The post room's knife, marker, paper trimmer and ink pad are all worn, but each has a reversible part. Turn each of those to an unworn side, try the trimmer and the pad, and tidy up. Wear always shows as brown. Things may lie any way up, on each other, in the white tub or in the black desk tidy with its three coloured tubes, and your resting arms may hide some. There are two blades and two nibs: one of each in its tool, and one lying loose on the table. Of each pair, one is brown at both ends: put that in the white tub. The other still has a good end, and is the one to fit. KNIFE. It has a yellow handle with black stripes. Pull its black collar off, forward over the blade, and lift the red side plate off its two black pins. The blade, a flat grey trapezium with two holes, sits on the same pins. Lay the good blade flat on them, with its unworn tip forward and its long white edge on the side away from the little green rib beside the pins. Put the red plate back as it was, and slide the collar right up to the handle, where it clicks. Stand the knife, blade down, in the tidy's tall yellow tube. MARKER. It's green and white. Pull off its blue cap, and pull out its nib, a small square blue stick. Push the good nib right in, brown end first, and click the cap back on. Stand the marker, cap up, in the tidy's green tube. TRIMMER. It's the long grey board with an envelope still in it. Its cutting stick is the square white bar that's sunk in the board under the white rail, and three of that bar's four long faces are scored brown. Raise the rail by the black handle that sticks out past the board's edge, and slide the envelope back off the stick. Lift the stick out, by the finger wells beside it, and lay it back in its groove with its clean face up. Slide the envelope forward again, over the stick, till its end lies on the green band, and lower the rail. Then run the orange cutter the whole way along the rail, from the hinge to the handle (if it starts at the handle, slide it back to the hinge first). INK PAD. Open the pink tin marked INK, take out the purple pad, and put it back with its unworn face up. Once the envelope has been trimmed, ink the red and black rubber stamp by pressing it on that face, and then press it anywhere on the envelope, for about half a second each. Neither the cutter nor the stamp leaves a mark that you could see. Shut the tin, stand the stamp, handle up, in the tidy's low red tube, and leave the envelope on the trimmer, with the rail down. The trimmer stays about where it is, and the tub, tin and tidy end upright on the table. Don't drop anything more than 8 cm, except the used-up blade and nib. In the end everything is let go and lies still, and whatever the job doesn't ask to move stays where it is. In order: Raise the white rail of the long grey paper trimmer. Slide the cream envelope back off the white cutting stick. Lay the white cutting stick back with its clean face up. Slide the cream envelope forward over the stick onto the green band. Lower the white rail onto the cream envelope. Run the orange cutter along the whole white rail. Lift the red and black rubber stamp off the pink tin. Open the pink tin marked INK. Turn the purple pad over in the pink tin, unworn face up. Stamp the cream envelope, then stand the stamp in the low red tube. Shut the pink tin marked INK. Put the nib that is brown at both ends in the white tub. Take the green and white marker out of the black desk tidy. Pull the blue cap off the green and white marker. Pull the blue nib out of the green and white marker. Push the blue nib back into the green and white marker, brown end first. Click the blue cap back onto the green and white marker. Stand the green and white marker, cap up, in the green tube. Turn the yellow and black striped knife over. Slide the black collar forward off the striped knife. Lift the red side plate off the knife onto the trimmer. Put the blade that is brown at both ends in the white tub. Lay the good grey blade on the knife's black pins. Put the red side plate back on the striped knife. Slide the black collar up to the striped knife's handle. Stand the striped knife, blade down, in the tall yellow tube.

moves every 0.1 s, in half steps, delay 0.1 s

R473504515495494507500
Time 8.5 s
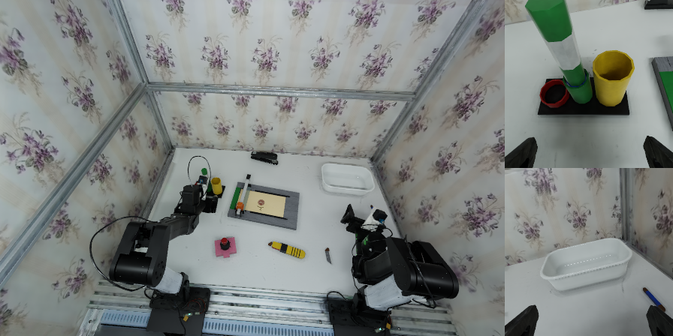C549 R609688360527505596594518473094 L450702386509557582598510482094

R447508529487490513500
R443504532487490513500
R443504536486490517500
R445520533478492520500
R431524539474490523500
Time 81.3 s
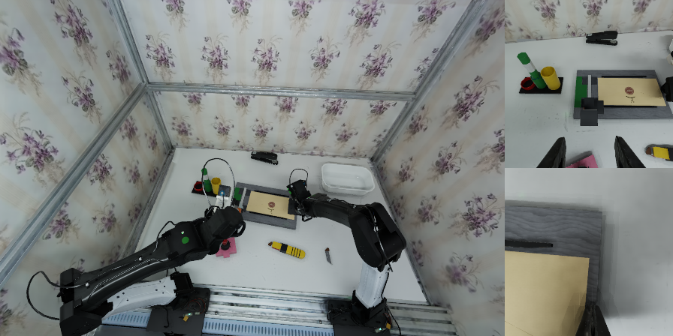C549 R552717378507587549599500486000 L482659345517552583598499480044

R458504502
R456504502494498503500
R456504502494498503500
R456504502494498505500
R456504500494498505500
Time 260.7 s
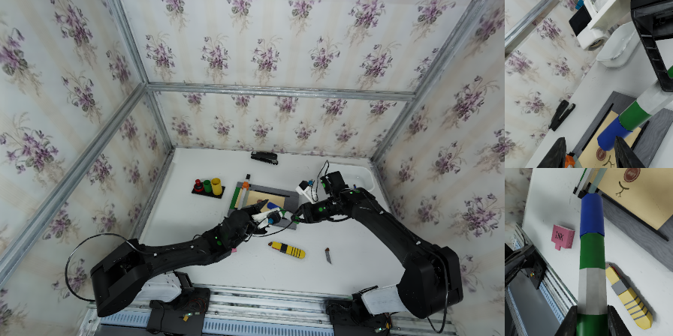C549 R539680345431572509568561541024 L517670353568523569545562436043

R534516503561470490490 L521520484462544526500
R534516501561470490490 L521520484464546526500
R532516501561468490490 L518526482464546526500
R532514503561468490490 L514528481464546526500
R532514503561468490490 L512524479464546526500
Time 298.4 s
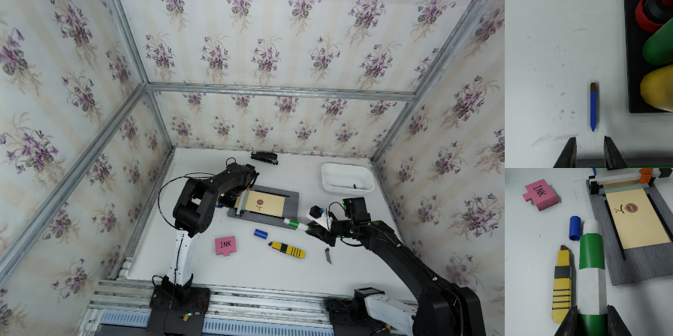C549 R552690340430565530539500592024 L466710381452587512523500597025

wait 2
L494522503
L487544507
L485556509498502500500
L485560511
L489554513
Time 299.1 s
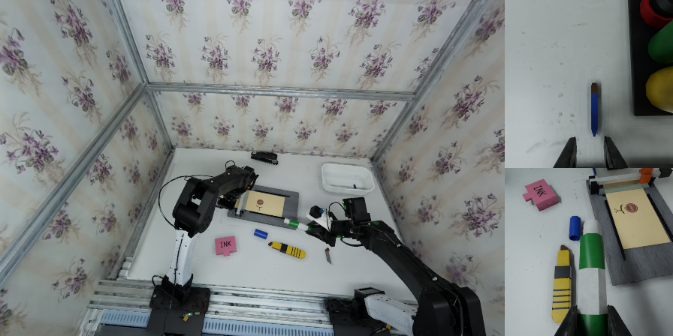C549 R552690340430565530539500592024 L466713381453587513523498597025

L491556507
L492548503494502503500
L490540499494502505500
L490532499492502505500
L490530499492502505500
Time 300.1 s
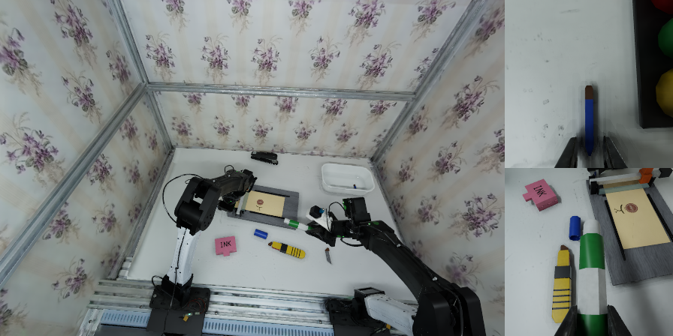C549 R552690340430565530539500592024 L465720382453587513524498597022

L496504500498500500495
L498504498498500500495
L500504498500500500495
L500504500500500500495
L500504500500498500495
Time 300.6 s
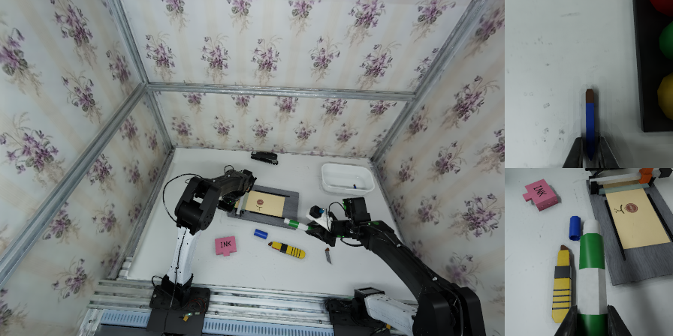C549 R552690340430565530539500592024 L464720382452587513524499597014

L502504500500500500495
L502504500500500500495
L502504500500498498495
L502504500500498498495
L502504500500500498495
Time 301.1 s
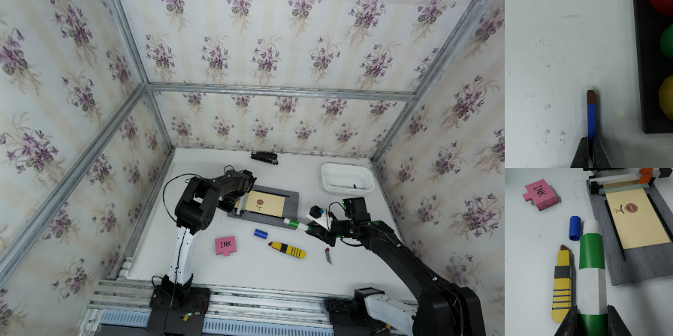C549 R552690340430565530539500592024 L464720382452587513525500597006

L502504500500500498495
L502496500500500498508
L502488500
L502480500
L502472500
L502456500
L502442500
L502444500
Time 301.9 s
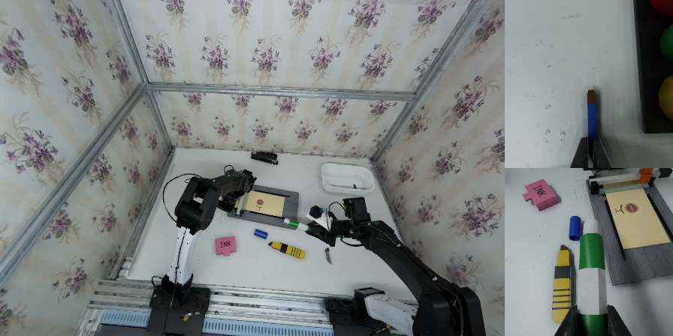C549 R552690340430565530539500592024 L464720382452587512524500597006

L502450498
L502458496
L502458498
L504458500
L504462502
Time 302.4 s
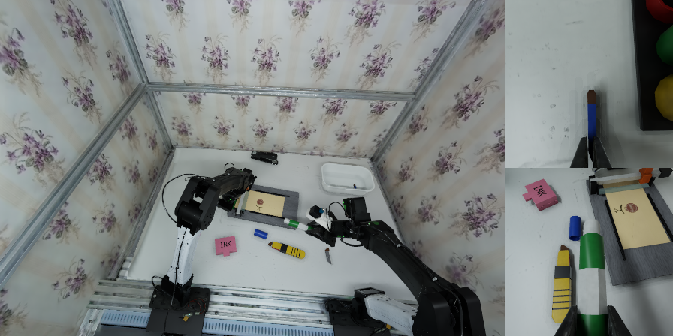C549 R552690340430565530539500592024 L464718381451587511524502597006

L502468504
L502482502
L502496500
L500504498
L500504500
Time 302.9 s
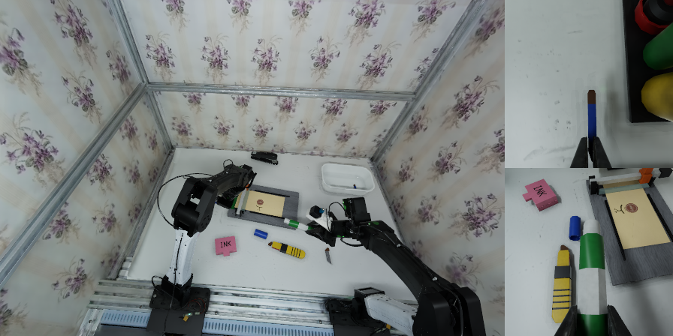C549 R552690340430565530539500592024 L464713382452587512524499597006

L500504500
L500504500
L500504500
L500504500
L500504500
L500504500
L500504500
R500500504500498498490 L500474500
R501498506500496498490 L500444500
R501498506 L500434500
L500416500
R502504498 L497406492
R502504496 L495416490
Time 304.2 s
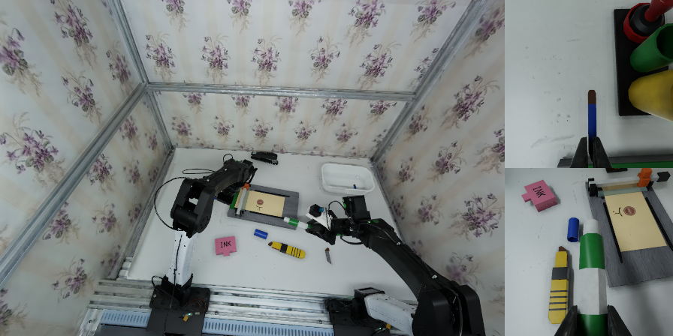C549 R552689341430565530538498592024 L465705383453587513524498597006

R500504498 L493442487477538508500
L493470485453578516500
L493486487436610520500
L497490492428626521500
L498490496426634521500
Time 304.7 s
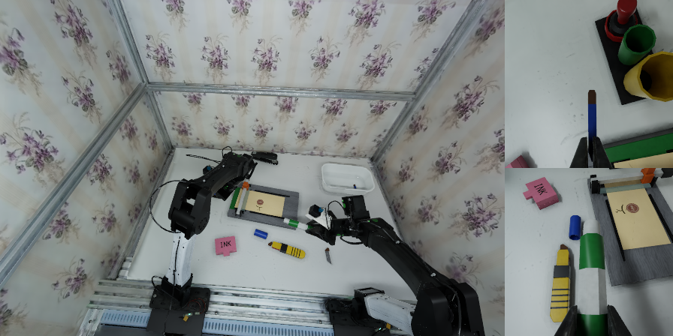C549 R552690341430565529537499593024 L464697382452587513554518582006

L500490498424638521500
L500490500424640521500
L500490500424642521500
L500490502424642521500
L500490502424642521500
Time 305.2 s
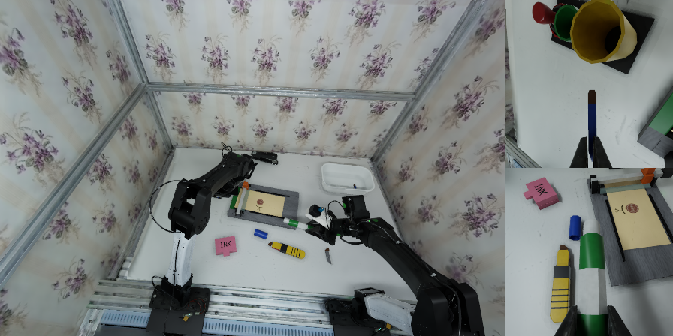C549 R552690341430565529537499593024 L464697382452587512588548503006

L500490502424642521500
L502490504423642519500
L502490504423642519500
L502490504423642519500
L503492506423642519500
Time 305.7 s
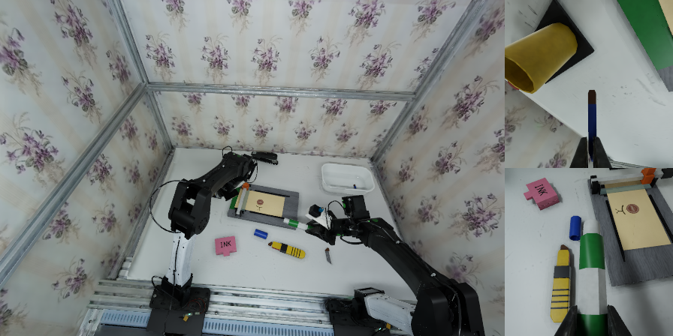C549 R552690341430565529537500593024 L463697381452587511547537420006

L503492506423642519500
L529488493444608499500
L554486481462572480500
L579484468474542462500
L595478461481528452500
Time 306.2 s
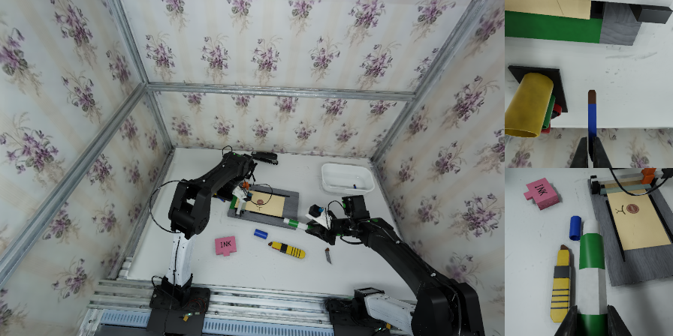C549 R552690341430565529537500593024 L466697380457590509484502401006

L576478471488518461500
L577478469490512459500
L583482464488510455500
L568484471490508463500
L577482469490508459500
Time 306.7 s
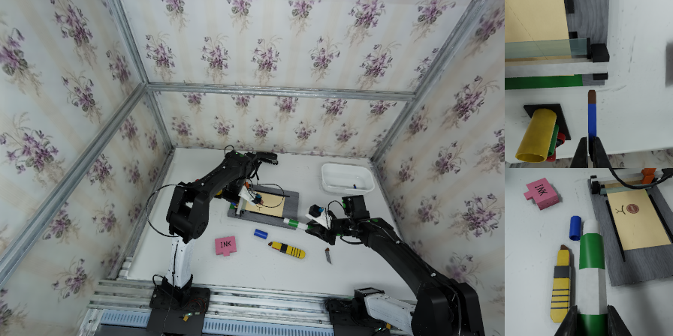C549 R552690341430565529537500593024 L479695374478597504475498403006

L587482466490510455500
L574486473492508461500
L581484468492508457500
L587484464489508453500
L573488469490508461500
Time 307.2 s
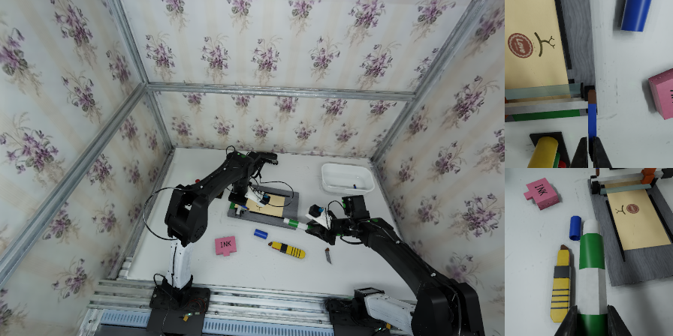C549 R552690341430565529537500593024 L490693369498600498472498404006

L583484466490508457500
L589484463487510451500
L576484471490508459500
L578482471492508459500
L576480473492508459500
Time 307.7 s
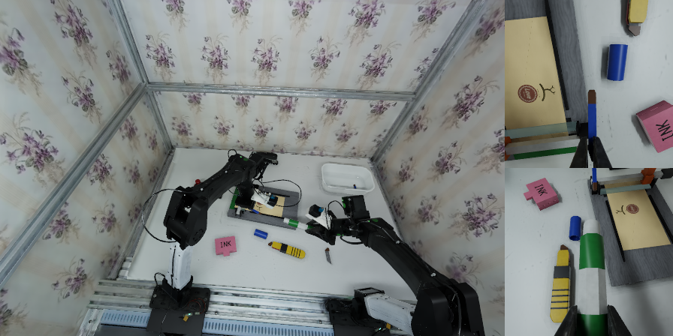C549 R552690341430565529537499593024 L501693363518598491468497405006

L574480471492508459500
L562480478495506464500
L556480481495504468500
L553478483495504470500
L549480483495504472500
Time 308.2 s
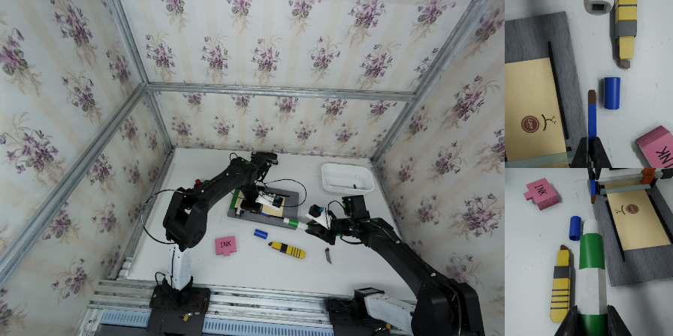C549 R552690341430565529537499593024 L509692359531594485464497407006

L545480484496502474500
L541480484496502474500
L541480486496502476500
L541480486498502476500
L539480486498502478500
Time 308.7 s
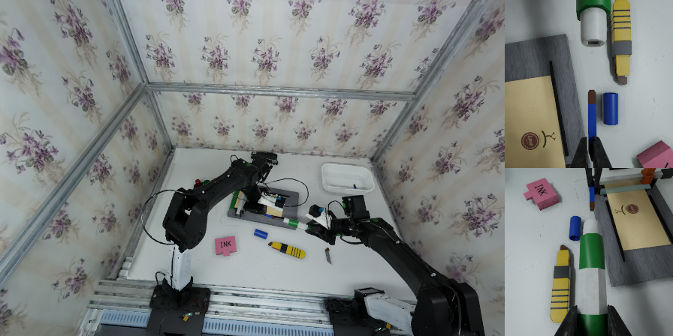C549 R552690341430565529537499593024 L513692357539591483463498407006

L533482489498502480500
L527480491498502482500
L524482494498502484500
L522482494499502486500
L520484494499502488500
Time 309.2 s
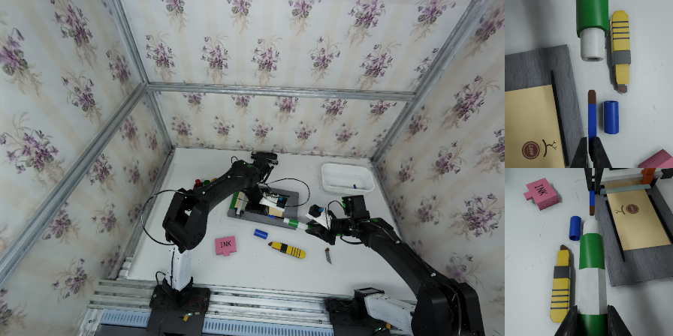C549 R552690341430565529537499593024 L516691356542589482463498407006

L520484496501502488500
L516484496501500490500
L512488497501500492500
L506494497
hold
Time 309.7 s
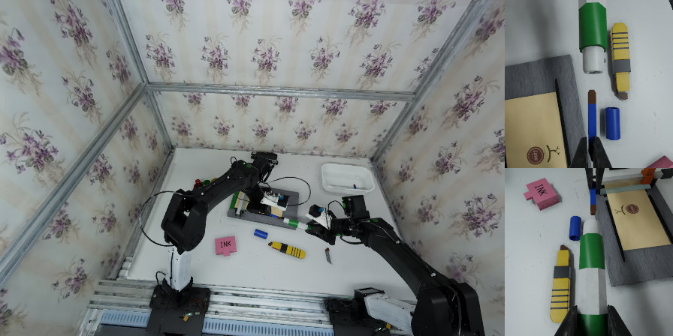C549 R552690341430565529537499593024 L518689355546587482462501407006

L500504500
L498504500
L498504500
L498504500
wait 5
L504502498
L508502495500500504500
L509500493
L511498493503498506500
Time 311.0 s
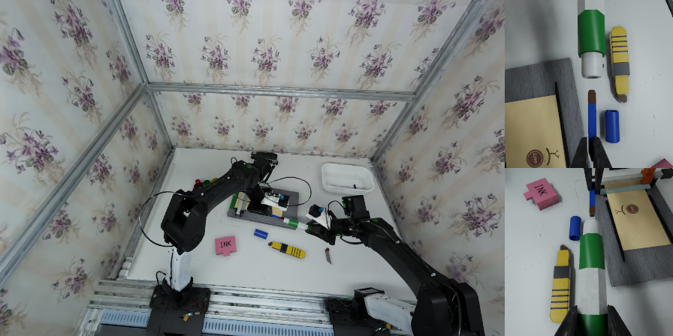C549 R552690341430565529537499593024 L519689354547586481462501408006

L506500499503496506500
L501498506503496506500
L499498510504496504500
L497498510
L499498510
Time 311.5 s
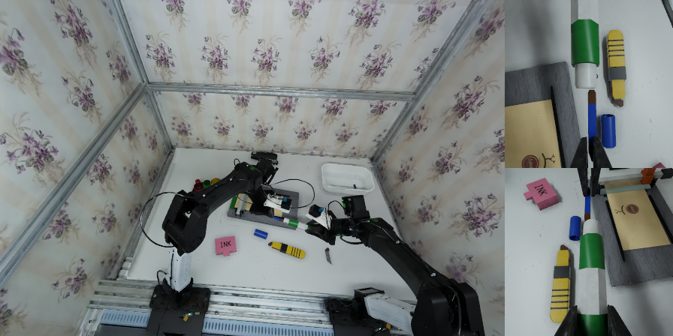C549 R552690341430565529537499593024 L520689353546587481462499407006

L497498510
L499496508
L501496508
L503494506
L502496504
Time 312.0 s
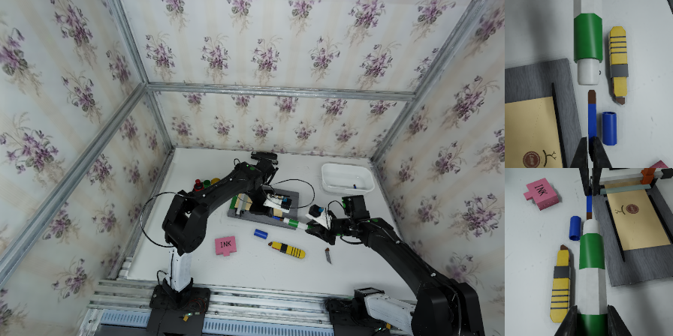C549 R552690341430565529537499593024 L520689353545588482463500407006

hold
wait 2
L504500500
L508500497500502500500
L512500497
L514500497500504500500
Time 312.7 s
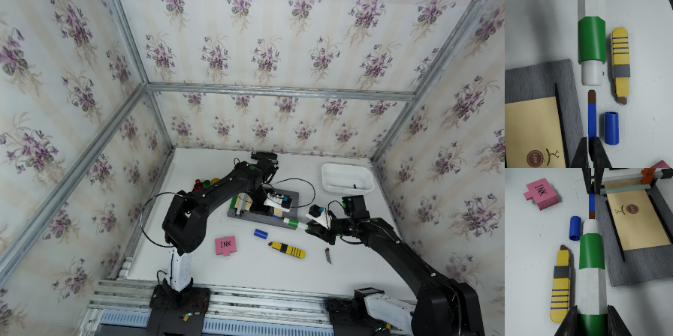C549 R552690341430565529537499593024 L520688354545588483463501407006

L510504497
L506508497
L506510495
L506512495
L506512495
L506512495
L506512495
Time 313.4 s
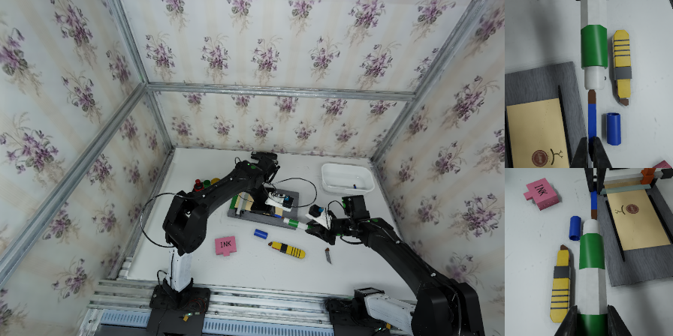C549 R552690341430565529537499593024 L521687354545588484462503407006

L506510495
L504506496
hold
hold
hold
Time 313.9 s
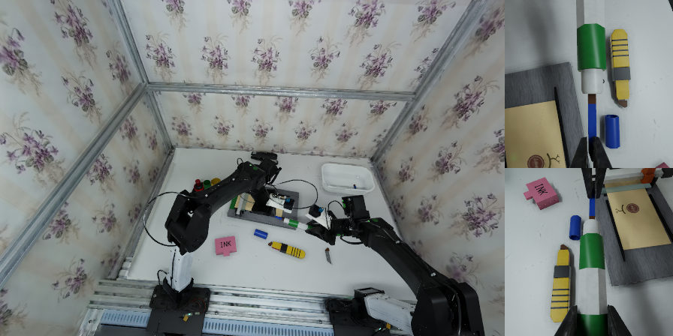C549 R552690341430565529537500593024 L522689353544588482461501408006

L506498497
L514498495
L519498492
L523500492
L523500492
L521500492
